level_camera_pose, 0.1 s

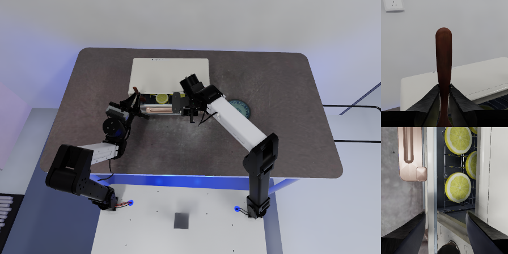R -1 756 509, -25 83 49, 1 -51 86, 45. L -210 715 517, 34 -19 92, 94 13 -32, 11. Camera 945, 1 89 46, 100 -2 0
R500689377475583549501449586045 L448679379534481592594513468011

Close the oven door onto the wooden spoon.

R500687379475584548499450587044 L448679379534481592594513468000
